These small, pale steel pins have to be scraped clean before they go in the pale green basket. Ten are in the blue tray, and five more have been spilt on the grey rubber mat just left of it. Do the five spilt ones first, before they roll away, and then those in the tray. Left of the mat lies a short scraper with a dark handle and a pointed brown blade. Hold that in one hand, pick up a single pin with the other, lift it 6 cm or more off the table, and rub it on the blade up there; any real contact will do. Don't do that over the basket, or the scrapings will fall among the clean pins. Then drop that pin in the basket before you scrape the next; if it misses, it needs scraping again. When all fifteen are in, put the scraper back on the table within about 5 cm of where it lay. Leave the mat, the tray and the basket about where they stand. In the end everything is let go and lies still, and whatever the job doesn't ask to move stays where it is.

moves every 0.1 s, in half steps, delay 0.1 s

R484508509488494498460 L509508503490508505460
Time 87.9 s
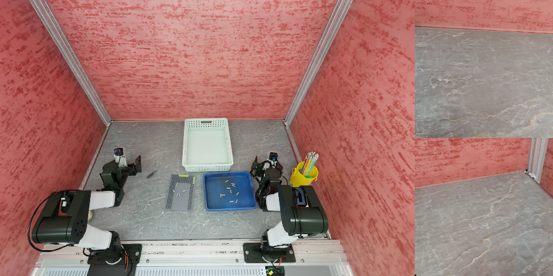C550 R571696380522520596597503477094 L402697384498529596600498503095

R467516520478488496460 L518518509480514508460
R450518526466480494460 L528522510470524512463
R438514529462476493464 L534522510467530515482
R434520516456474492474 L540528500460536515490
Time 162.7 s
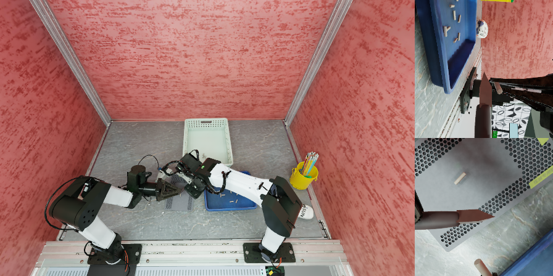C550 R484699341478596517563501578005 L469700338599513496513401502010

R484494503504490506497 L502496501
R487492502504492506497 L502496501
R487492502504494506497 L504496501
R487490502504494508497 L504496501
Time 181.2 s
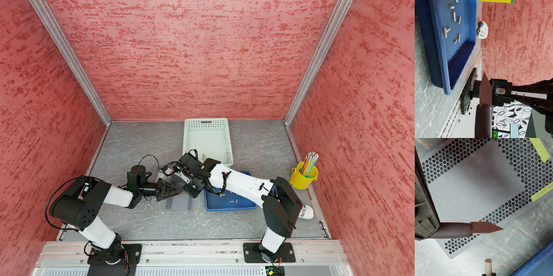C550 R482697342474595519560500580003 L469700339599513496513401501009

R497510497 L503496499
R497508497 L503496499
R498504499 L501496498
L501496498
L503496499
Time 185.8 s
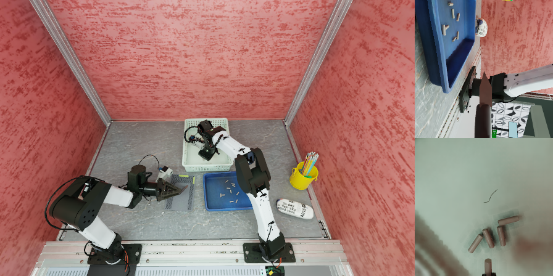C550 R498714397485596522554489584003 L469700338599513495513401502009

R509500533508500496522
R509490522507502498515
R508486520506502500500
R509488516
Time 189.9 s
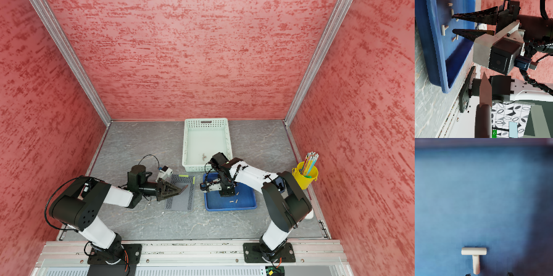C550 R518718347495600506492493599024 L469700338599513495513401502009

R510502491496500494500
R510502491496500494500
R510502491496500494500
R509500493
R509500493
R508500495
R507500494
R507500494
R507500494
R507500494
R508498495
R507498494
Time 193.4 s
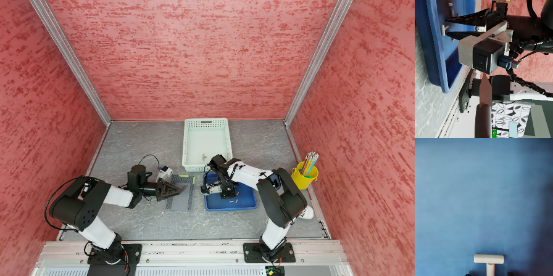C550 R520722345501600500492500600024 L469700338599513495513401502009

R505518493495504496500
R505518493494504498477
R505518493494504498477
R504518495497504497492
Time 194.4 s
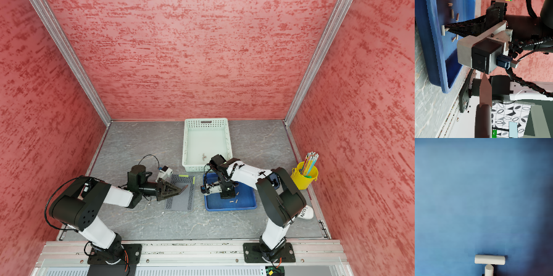C550 R520722344501600499492501600003 L469700338599513495513401502009

R475424493504524512498
R443400494510532521498
R418386491513536528498
R400390489512540532498
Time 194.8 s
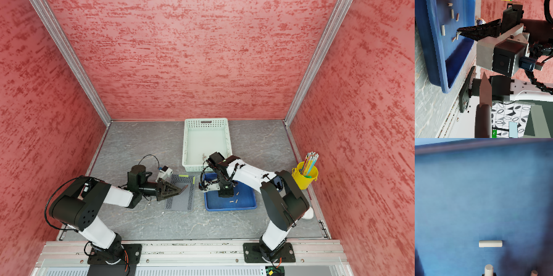C550 R515714344498600502501498600003 L469700338599513495513401502009

R395402483510544531498
R394410482508546531498
R390412485509548533498
R401416491510546531498
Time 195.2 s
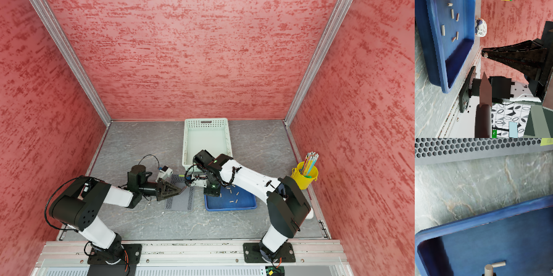C550 R499701341487599509517493598003 L469700338599513495513401502009

R411422497509544529498
R437454504504544523498
R460486511499542519498
R476506514497538514498
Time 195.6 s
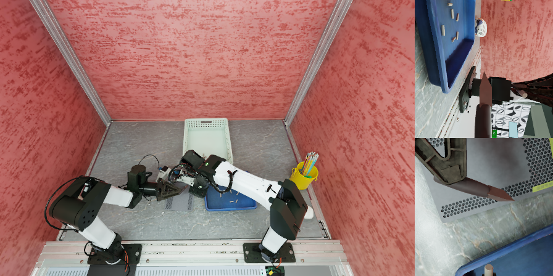C550 R486692339478596514535494594003 L469700338599513495513401502009

R477510517498532512498
R477510515500528513498
R478510513500524511498
R481504512503518510498
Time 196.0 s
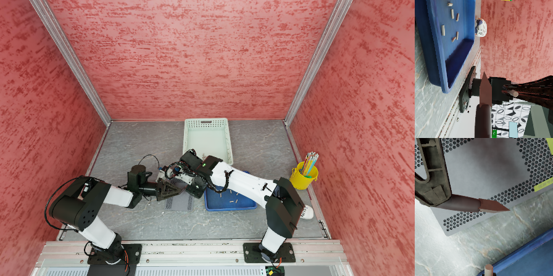C550 R485695340478596514548498588003 L469700338599513495513401502009

R481502512503516510498
R481504512502516511498
R483504511503516510498
R483504511503514510498
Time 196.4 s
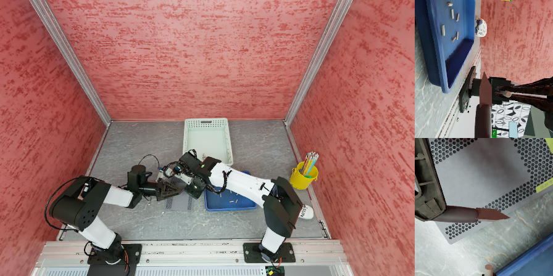C550 R483697340477596515554500584003 L469700338599513495513401502009

R483500511504510508498
R486498510504506508498
R488496510506504507498
R488494510506504507498
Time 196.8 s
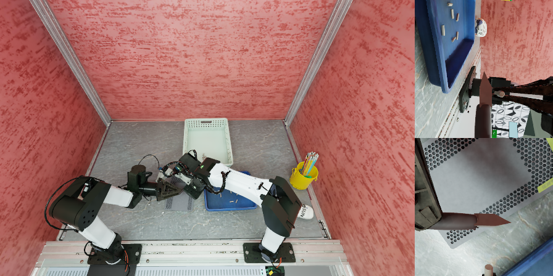C550 R483698340477596515557501582003 L469700338599513495513401502009

R488494509506504507498
R490494509504504506498
R490494509504502506498
R490494509504502506498
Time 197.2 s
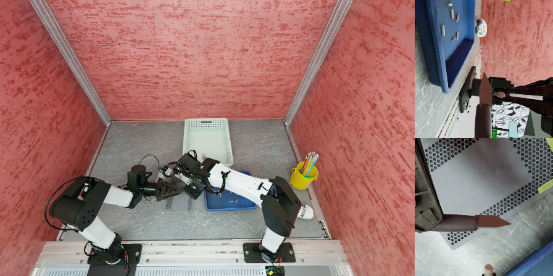C550 R483698340477596515558501582003 L469700338599513495513401502009

R490494509504502506498
R490494509504502506498
R490494509504502506498
R490494509504502506498
R490494509504502506498
R493496506504502506498
R496496505
R499498502
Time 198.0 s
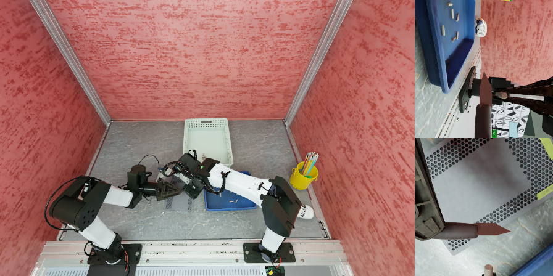C550 R481697341475595516558501582003 L469700338599513495513401502009

R499494504
R499494502
R499494502
R501494503
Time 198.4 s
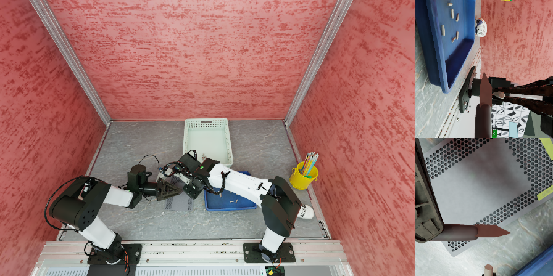C550 R481698341475595517558501582003 L469700338599513495513401502009

R501494503
R501494503
R499494502
R500494500
R499504504500502500498
R497516508499502497498
R497522509
R497524509498502495498
R486508516503502503498
R476494525509502512498
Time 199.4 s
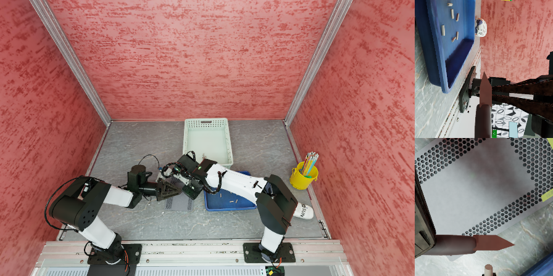C550 R481701341477596515558501581003 L469700338599513495513401502009

R469484527512502515498
R469480527513502516498
R475484523510502512498
R476484525510502512498
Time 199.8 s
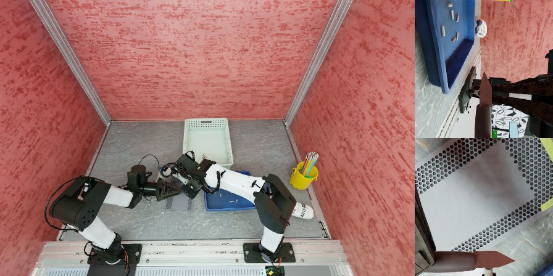C550 R479701343475595517558501581003 L469700338599513495513401501009

R476484525510502514498
R477484523510502514498
R478480526510502514498
R481476527510504514498
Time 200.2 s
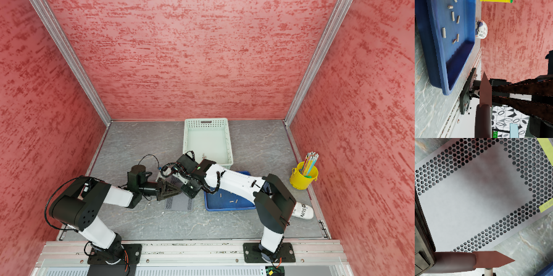C550 R479702343475595518558501581003 L469700339599513496513401501009

R485472529510504514498
R490470533510506514498
R500468536510508514498
R506468541509510512498
R518468545509514510498 L499502496
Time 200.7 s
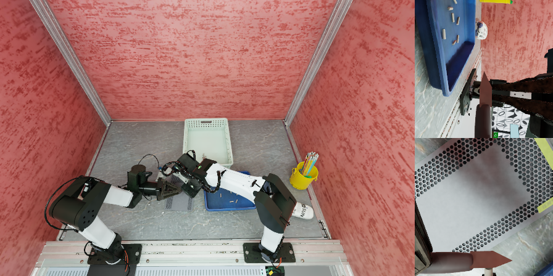C550 R480702344474595517560502580003 L469700339599513496513401501009

R525466548510514508498 L499502496
R531456554508512507498
R536448560508510507498 L499504502
R535442574505516508498 L499504504
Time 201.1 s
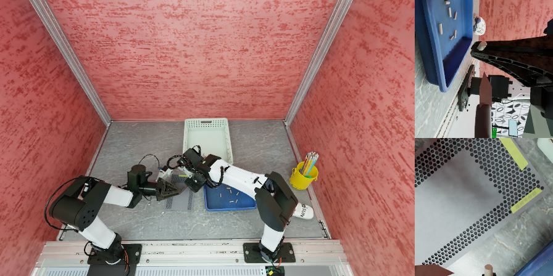C550 R484701351475595520566501575003 L469699338599512494512401501009

R532442582504520508498 L499506504
R527454578500522506498 L501506504
R523478577495524502498 L500504506
R520494573489526502498 L500504506
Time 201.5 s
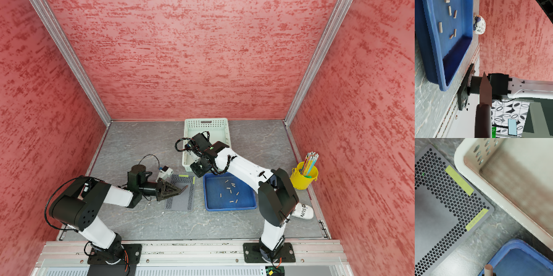C550 R489693365474593527574501567003 L469699338599512493512401502009

R517496575489528502498 L500504506
R519500577490532505498 L500504506
R519506577492532505498 L500504506
R519510575492532505498 L501504504
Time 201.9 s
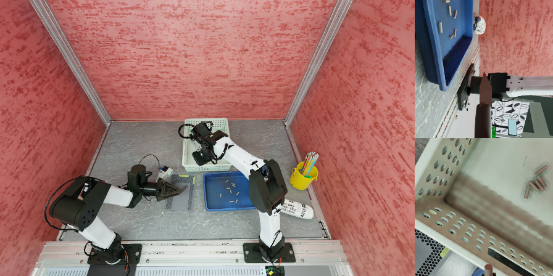C550 R492695379478594527584504555003 L469699338599512493512401502009

R519526571492532505498 L501504504
R520536569492534505498 L500504506
R519542564492534504498 L501504504
R519548564492534504498 L501504504
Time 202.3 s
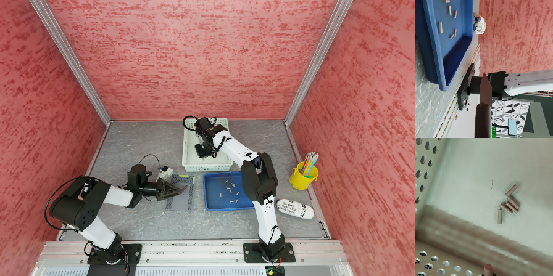C550 R495701390481595526591507540003 L469699338599512493512401502009

R519550564494534504498 L501504504
R518542556496532505498 L500504506
R516538555498530506498 L500504506
R514532554501528504498 L501504504
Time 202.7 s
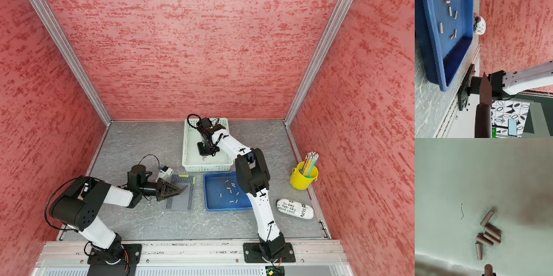C550 R498711398485596523596509525003 L469699338599512493512401502009

R509514544505520504522 L499504504
R508502531506514502522 L499504504
R506490519506508502515 L499504504
R504488518506506502500 L499504504
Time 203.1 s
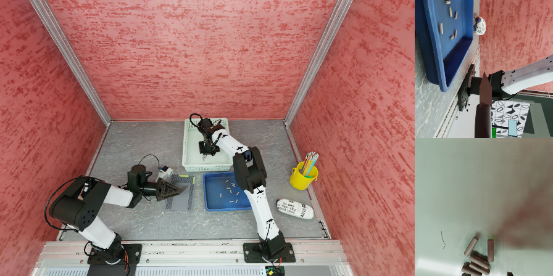C550 R499716402486596524598510516024 L469699338599512494512401502009

R503488516506504502500 L499504504
R505488517 L499504502
R508470503 L499504502
R511454487 L499504502
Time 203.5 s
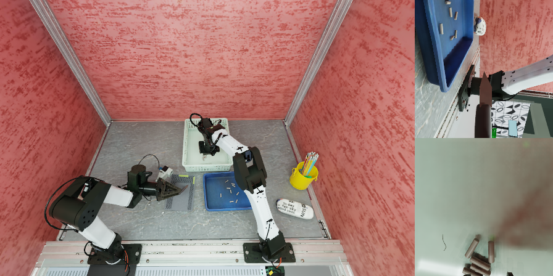C550 R499716402486596524598511515024 L469699338599512494512401501009

R519424464501504498500 L499504502
R522388444497504497500 L499504502
R527362425497504497500
R532358405495506496500
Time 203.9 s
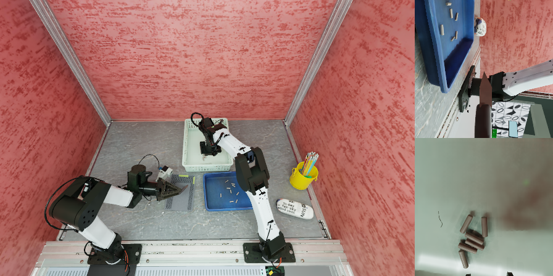C550 R501710397487597521599510514024 L469699338599513494513401501009

R533388397493504495500
R535426392489504494500
R538458395486504493500
R537482399486504493500
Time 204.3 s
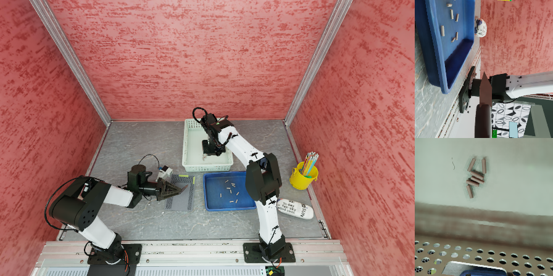C550 R505695384488597519599510512024 L469699338599513495513401501009

R534488402489504494500
R531490403491504495500
R529498410495504496500
R525508420497504497500
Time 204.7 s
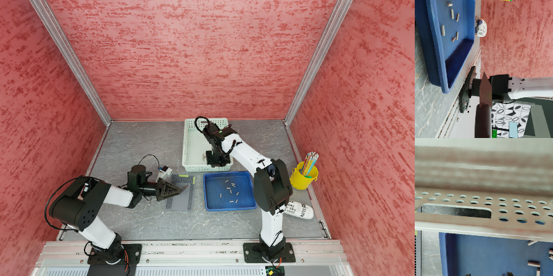C550 R509697368492599510599507510024 L469700338599513495513401502009

R526520424497506497500
R520526433498506499500
R518530439500506500500
R517532442502504501500
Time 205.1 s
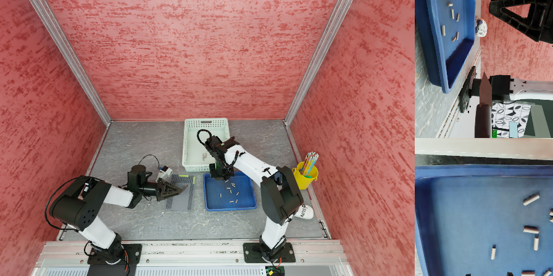C550 R514703354496600504600504509024 L469700338599513495513401502009

R513530447502504501500
R510524455502504501500
R508518467
R506506479505504504500
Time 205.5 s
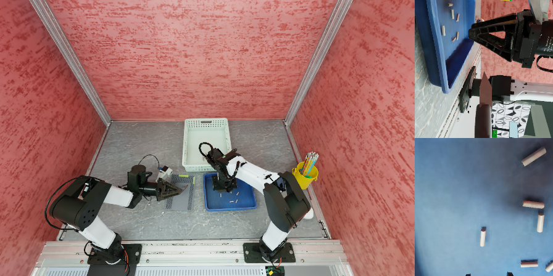C550 R517711344498600500600502507024 L469700338599513495513401502009

R496506492505506504500
R490506503507508505500
R487506506507508505500
R492510504503508503500
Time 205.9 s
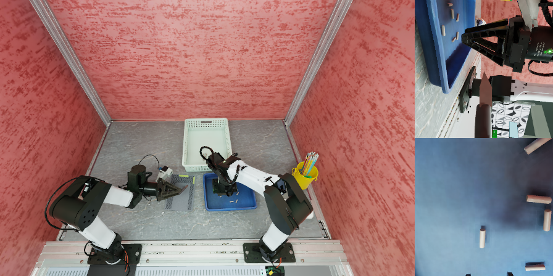C550 R516713343497600502600503505024 L469700338599513495513401502009

R493512502501508503500
R496514501500508500500
R495516496500506500500
R495516496500506500500
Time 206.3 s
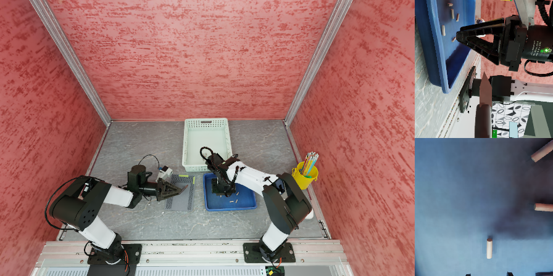C550 R515715344495600504600505501024 L469700338599513495513401502009

R497512497
R499510497
R501506498
R502504494
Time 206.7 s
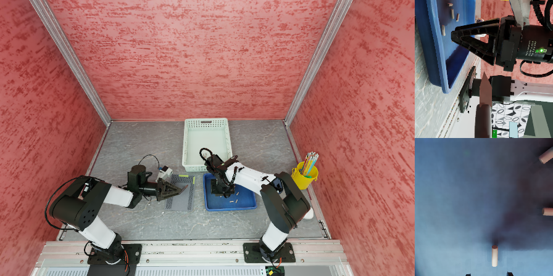C550 R514717344495600505600505499024 L469700338599513495513401502009

R504504495
R505504493
R505504493
R505502493
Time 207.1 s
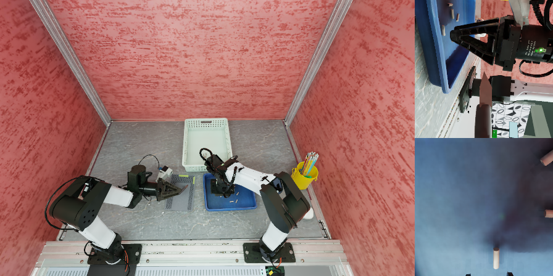C550 R514717344495600505600506499024 L469700338599513495513401502009

R505502493
R505502493
R505502493
R505502493
R505502493
R504502495
R504500495
R503500497
R503500497
R503500497
R503500497
R503500497
R503500497
hold
R504506495497504497500
R507514494493506495500
R507520492491506495500
R509520493492504493500
R507516494493502495500
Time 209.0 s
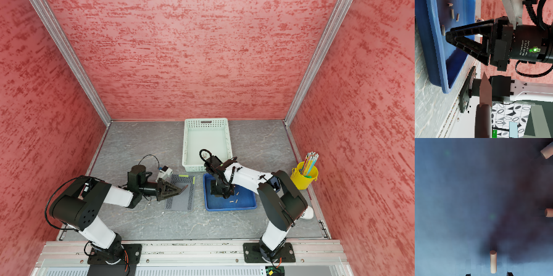C550 R515720343497600502600503497024 L469700338599513495513401502009

R507514494493502495500
R507512494495502496500
R506510496495502496500
R507512494495502496500
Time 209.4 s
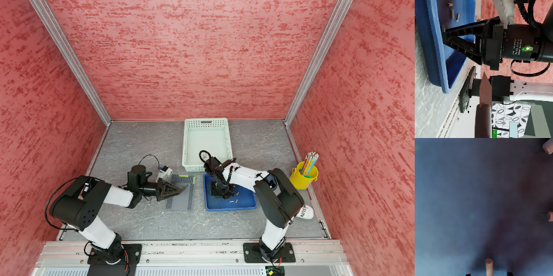C550 R515722342499600500600501496024 L469700338599513495513401502009

R507516494493500495500
R507516494493500495500
R509518493493500495500
R509516493493500495477
R509516493493500495477
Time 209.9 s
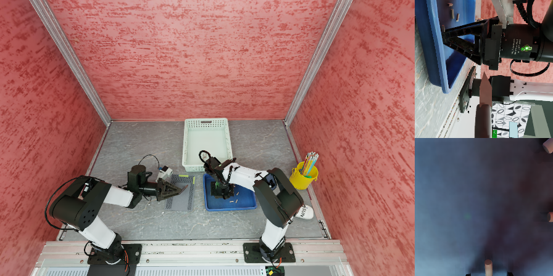C550 R515722342499600499600501496016 L469700338599513495513401502009

R507516492495500496492
R507512492495500496500
R507512492495500496500
R507512492495500496500
R507492492494496498498
R505474491496492499498
R495448492502480501498
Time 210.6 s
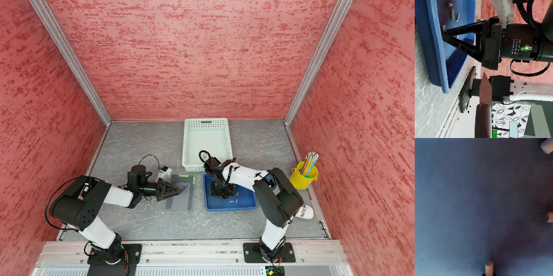C550 R516722342500600499600500496003 L469700338599513495513401502009

R482422496511466506498
R458402504519456513498
R447394510524452517498
R438402511524450517498
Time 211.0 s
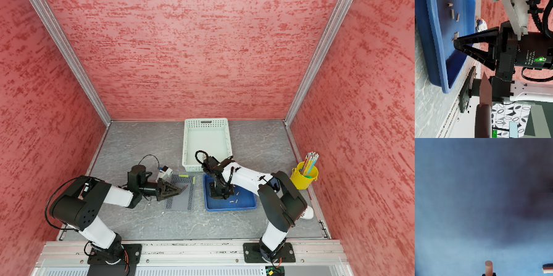C550 R513715340499600500599501510003 L469700338599513495513401502009

R438414507522450515498
R432420505522450515498
R428418505524450515498
R424414509525452518498
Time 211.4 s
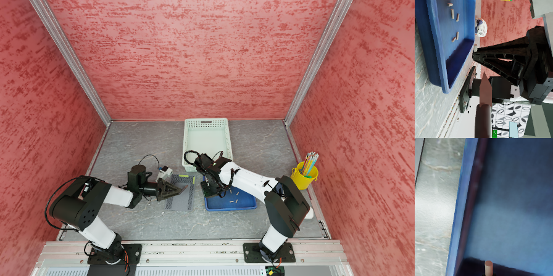C550 R503705340492599507594505534003 L469700338599513495513401502009

R426414511525452518498
R426416511525452518498
R426418509525452518498
R439448510521454512498
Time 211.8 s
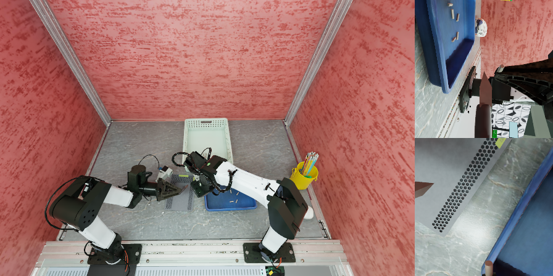C550 R491696339483598513583507556003 L469700338599513495513401502009

R455476511518460509498
R469496514513468505498
R471500515513472505498
R472502513512474507498
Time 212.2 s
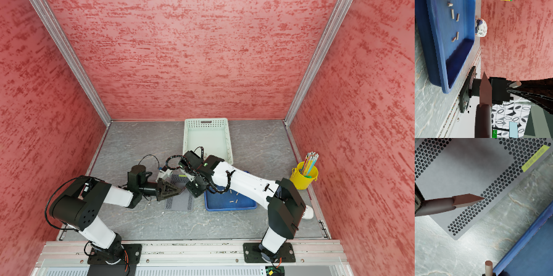C550 R486694340479597515572505569003 L469700338599513495513401502009

R472502511511476506498
R477498511511482506498
R475498510509484505498
R475498510510482508498
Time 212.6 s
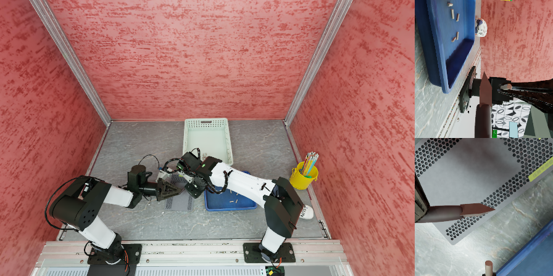C550 R485696340478596515565503576003 L469700338599513495513401502009

R477498511508484507498
R479498511508486507498
R481494510508490507498
R482492508506492507498
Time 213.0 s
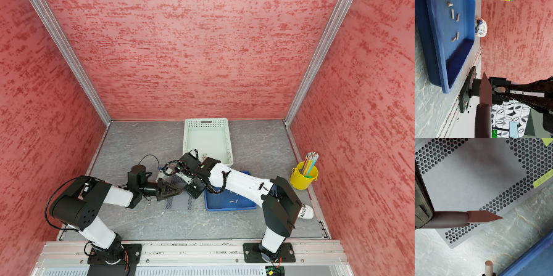C550 R484697340478596516561501579003 L469700338599513495513401502009

R485490507506494507498
R484488509506494507498
R486488510505494508498
R486488510505496508498
